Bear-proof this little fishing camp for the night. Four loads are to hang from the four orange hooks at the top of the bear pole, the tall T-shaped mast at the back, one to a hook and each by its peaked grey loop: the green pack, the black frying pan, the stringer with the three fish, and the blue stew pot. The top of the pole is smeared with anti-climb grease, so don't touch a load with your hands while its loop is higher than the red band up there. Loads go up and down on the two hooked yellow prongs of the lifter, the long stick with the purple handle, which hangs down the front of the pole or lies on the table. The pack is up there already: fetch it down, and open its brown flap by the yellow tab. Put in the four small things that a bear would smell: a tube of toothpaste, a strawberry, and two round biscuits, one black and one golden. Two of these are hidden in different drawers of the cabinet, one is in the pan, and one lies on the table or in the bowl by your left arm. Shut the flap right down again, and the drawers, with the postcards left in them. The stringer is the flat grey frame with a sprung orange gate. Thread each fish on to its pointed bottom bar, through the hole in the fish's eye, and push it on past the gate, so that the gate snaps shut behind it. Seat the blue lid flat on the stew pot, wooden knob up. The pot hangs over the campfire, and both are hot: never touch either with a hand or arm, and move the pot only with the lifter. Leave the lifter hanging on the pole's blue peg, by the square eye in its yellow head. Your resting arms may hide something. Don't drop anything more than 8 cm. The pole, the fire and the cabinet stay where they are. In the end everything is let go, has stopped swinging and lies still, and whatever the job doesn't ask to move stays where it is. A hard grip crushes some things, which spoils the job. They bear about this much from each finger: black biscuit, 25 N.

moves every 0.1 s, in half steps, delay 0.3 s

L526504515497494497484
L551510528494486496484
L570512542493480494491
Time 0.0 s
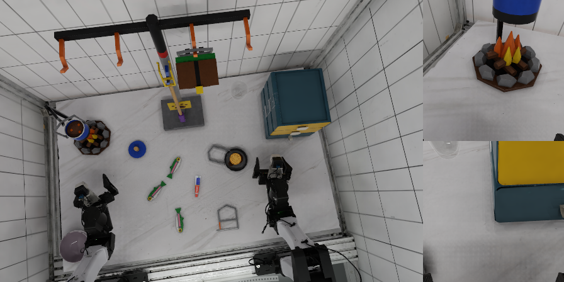C579 R558774286499546589600499502094 L390767264458536583588496546094

L541508530494478496500
L527510523495472498484
L529512522494468501484
L549516533494468502491
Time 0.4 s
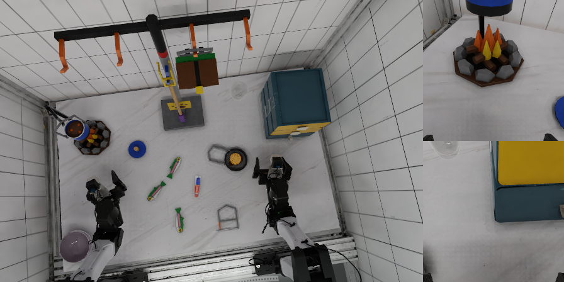C579 R558774286499546589600499502094 L401768269459539582589496546079

L537510521496476502500
L529510516498472505484
L531512517499470509484
L551514533500470511491
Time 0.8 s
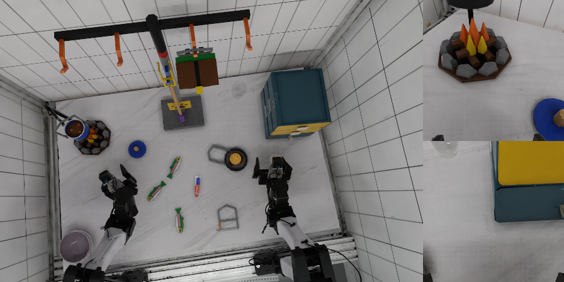C579 R558774286499546589600499502094 L410770275452542578584496554063

L540510522499478509500
L533506516503476512492
L527506512504476514492
L532508519504476515495
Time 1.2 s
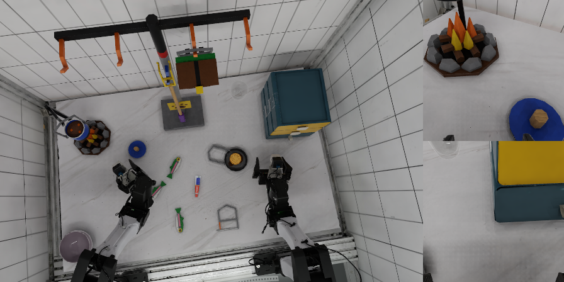C579 R558774286499546589600499502094 L419772281445541573580498560048

L538510517504480515500
L516504506504482514500
L508502503504484514500
L505500502503486512500
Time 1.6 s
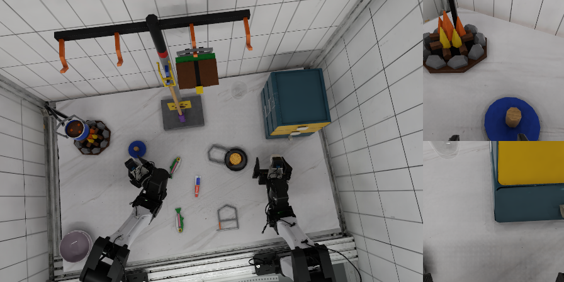C579 R558774286499546589600499502094 L427773285439537570575500566040

L511500506503488512500
L513502505503490512500
L510502502503490512500
L507504501503492512500
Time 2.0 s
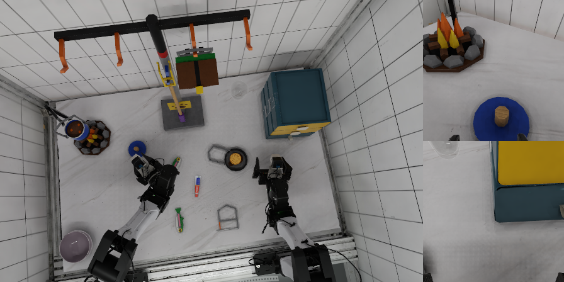C579 R558774286499546589600499502094 L430774287435533568572500569040

L508502503502492510500
L511500504502492510500
L508498503503492507500
L502498499501492508500
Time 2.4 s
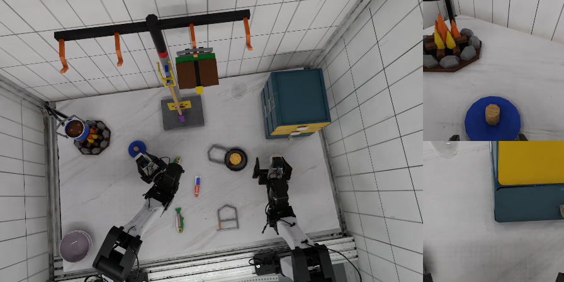C579 R558774286499546589600499502094 L432775288433531567571501570040

L496502495499494509500
L496502495499494507500
L496502495499494507500
L496502495499494507500
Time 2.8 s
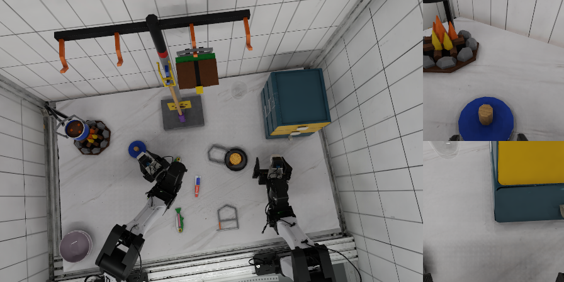C579 R558774286499546589600499502094 L434774289432529567570501571040

L497502497499496507500
L498502496
hold
hold
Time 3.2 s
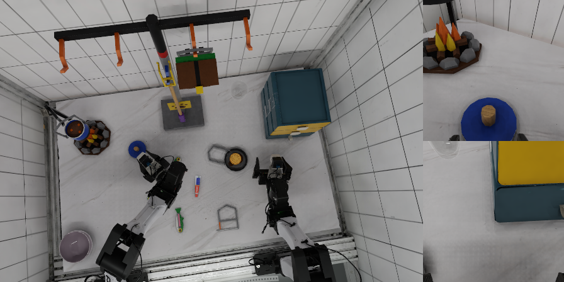C579 R558774286499546589600499502094 L433775289430528566569502572040

hold
hold
hold
L484518513
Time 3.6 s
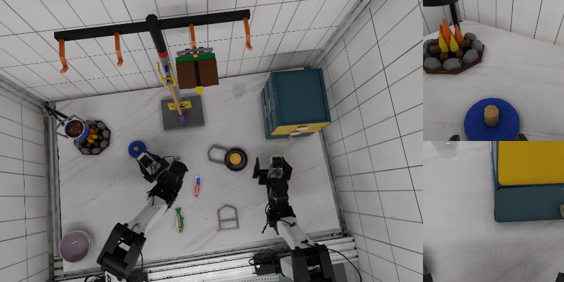C579 R558774286499546589600499502094 L433775289429527565568503573040

L469532524
L468534527
L462534529
L468526527
L474524526502504495500
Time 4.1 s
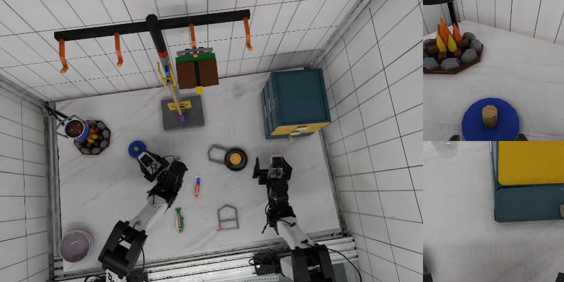C579 R558774286499546589600499502094 L432777290429526565568505573040

L478524525502504495500
L483518520502506495500
L487514521502506495500
L487510521502504495500
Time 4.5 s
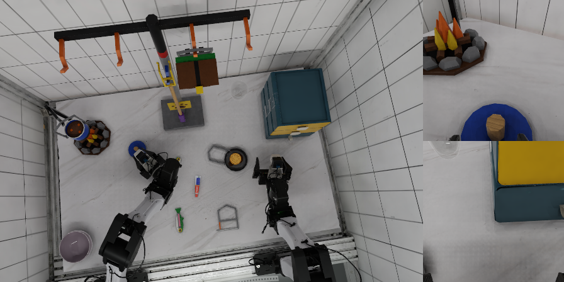C579 R558774286499546589600499502094 L427781293428526564567506574040

L487512521502504495500
L485514520502504495500
L485510520502504495500
L488506518502504495500
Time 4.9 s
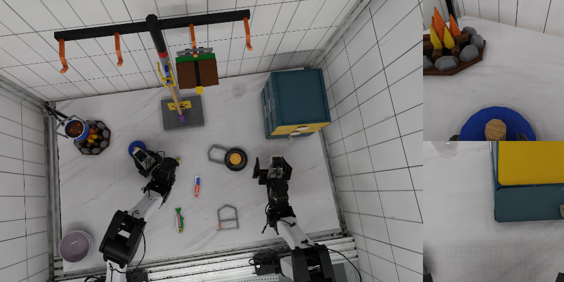C579 R558774286499546589600499502094 L425783294428526564568506573040

L494502516502504495500
L497502512504504494500
L497502512504504494500
L496502511502504495468
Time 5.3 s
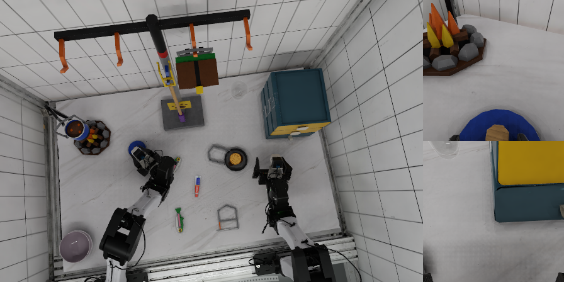C579 R558774286499546589600499502094 L423785296428526564568506573040

L496504511502504495468
L497504508500502496484
L498504505500502496493
L499502503499502498493
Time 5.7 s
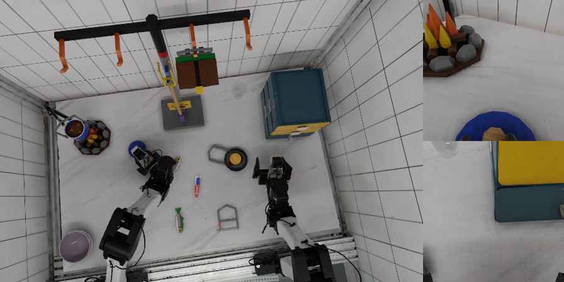C579 R558774286499546589600499502094 L424785296429526565568505573021

L500502500499500498493
hold
hold
hold
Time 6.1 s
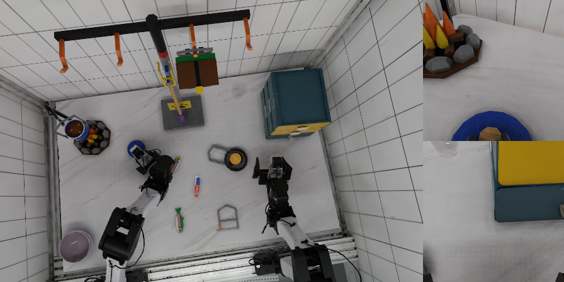C579 R558774286499546589600499502094 L423785297429527566569503572016

hold
hold
hold
hold
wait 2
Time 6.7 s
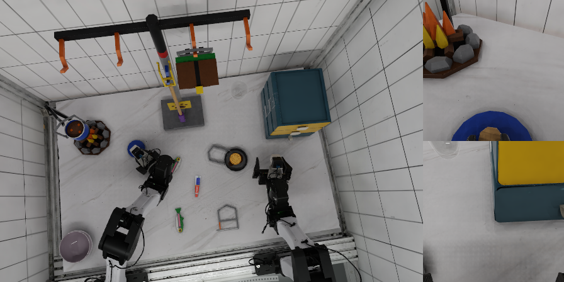C579 R558774286499546589600499502094 L423785297429527566569503573016

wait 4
L499462498
L497420499
L473390494
L449364493506500498490
L424356489507500497490
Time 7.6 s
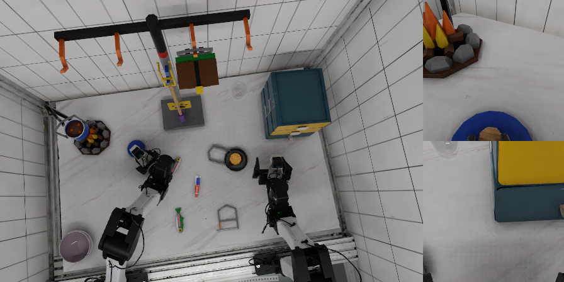C579 R558774286499546589600499502094 L423785297430528565569504572016

L412366488506500499490
L416378486
L421384488503506503490
L425384487504508505490
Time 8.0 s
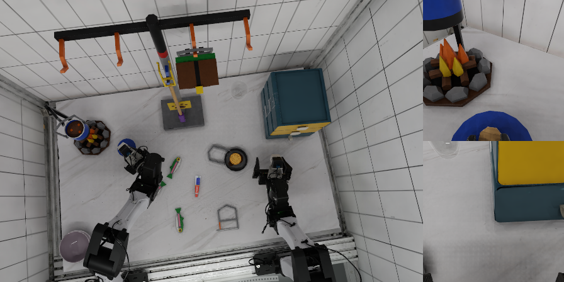C579 R558774286499546589600499502094 L415768296431531565569503572016

L425382487505508507490
L436390488508508508490
L446400491508508508490
L472428495505506507490
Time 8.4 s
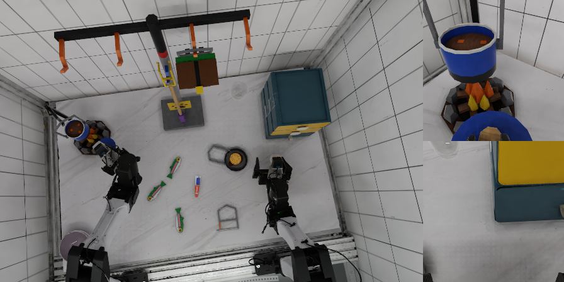C579 R558774286499546589600499502094 L401754294432532565570503572016

L490448498505504507490
L501458502507504506490
L502456504511502506490
L502452504513500505490
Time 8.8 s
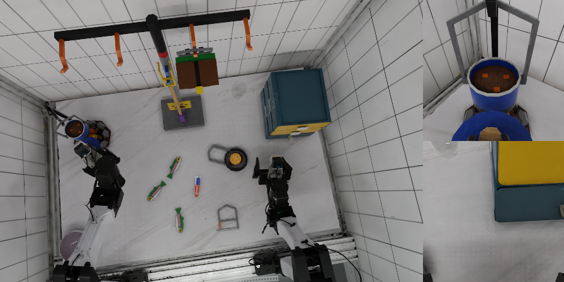C579 R558774286499546589600499502094 L392745293433532567571504570016

L499450503515498504490
L499452503515498504490
L499456503514498503490
L499468503512498502490
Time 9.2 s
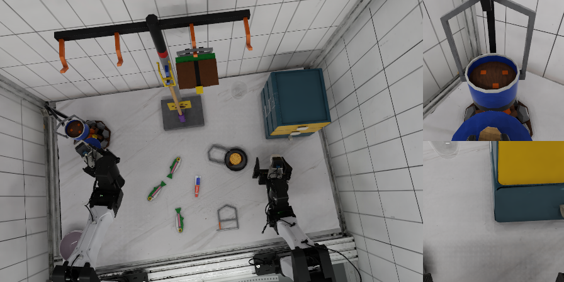C579 R558774286499546589600499502094 L392745293434534567573506568016

L498482501507496501490
L498494501
hold
hold
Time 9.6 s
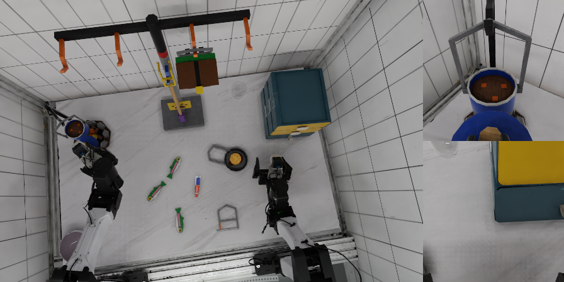C579 R558774286499546589600499502094 L392740293434529569573503569016

L501504502
L501506502
L501506502
L501506502
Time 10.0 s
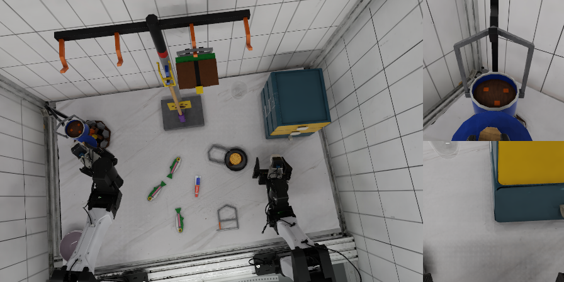C579 R558774286499546589600499502094 L392739293432527568571503570016

L501506502
L501508502
L502508499
L502508499
L486512517
L471514534496502500490
L475514533
L469518533494502501490
L472520532494504501490
L472518536494504501490
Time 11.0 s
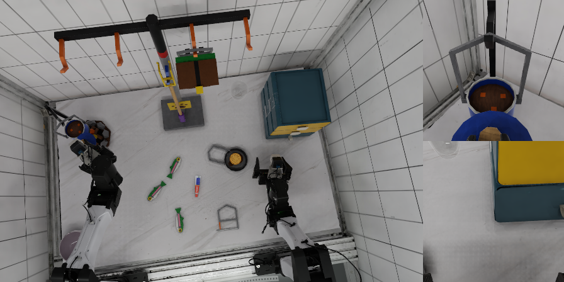C579 R558774286499546589600499502094 L390738296432527568571502570016

L478520525494504501490
L483518520494504501490
L486518519494504501490
L485516520494504501490
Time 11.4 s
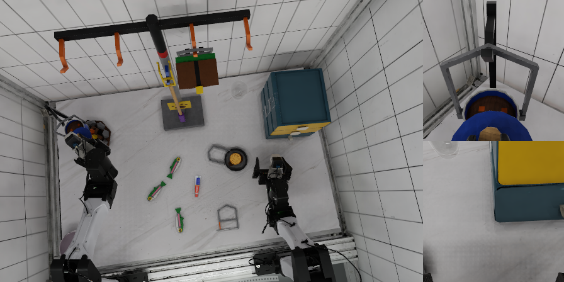C579 R558774286499546589600499502094 L386739300432527568571502571016

L482518519493504499490
L481520517491504499490
L483522516491504499490
L485524515491504499490
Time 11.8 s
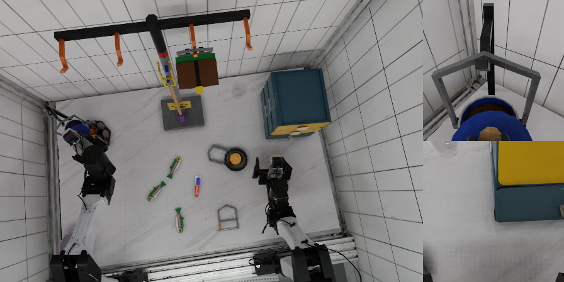C579 R558774286499546589600499502094 L384739303432527568571502570016

L490524511491504499490
L492522508492504501490
L493520505494502501490
L495518504494502501490
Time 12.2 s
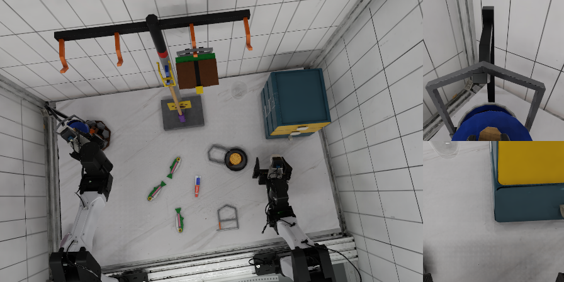C579 R558774286499546589600499502094 L382739305432528568571502570016

L495518504494502501490
L494516502494502501490
L494516502
L496512500
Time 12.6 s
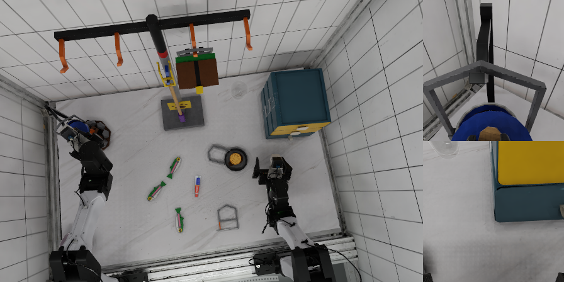C579 R558774286499546589600499502094 L382740306432528568571503570016

L498506501
hold
hold
hold
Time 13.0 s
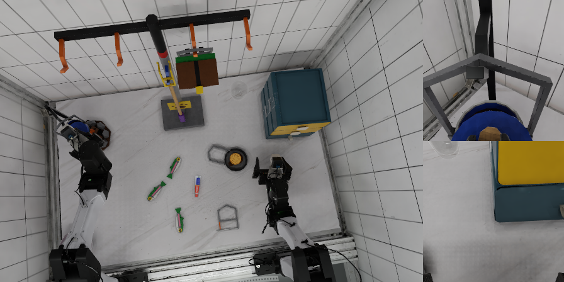C579 R558774286499546589600499502094 L381742306433529568572505569016

hold
L492500508502498499490
L484500513
L483500512
L482502510502496499490
L484502509
